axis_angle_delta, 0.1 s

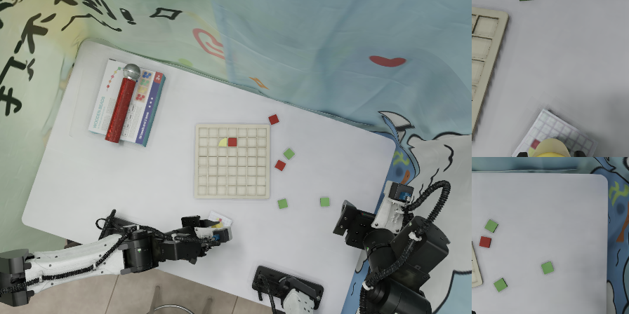R 277 -269 308, 48 2 -88, 4 -100 0, 94. L 104 18 68, 31 -62 -72, -88 -47 1, 29. Camera 272 18 1034, 4 1 -100, 31 -95 0

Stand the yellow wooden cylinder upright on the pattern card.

right position: 0.0 0.0 0.0
left position: 0.1 -0.4 0.1; rotation: -0.60 -0.68 -0.42 2.4; gripper: 2.5
